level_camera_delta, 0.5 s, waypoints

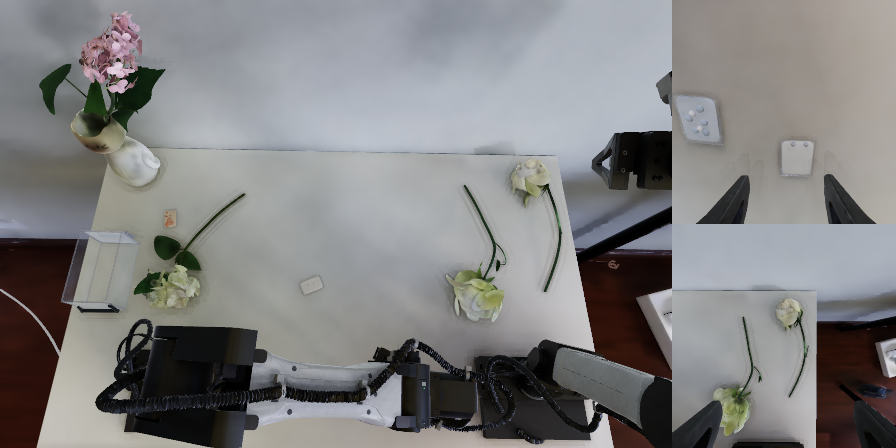R 408 475 266, 1 89 46, 100 -1 -2, 94. L 84 753 -16, -1 100 3, -43 2 -90, 54. Camera 786, 1 94 35, 100 -1 0

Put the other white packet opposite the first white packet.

L499501495498501500499
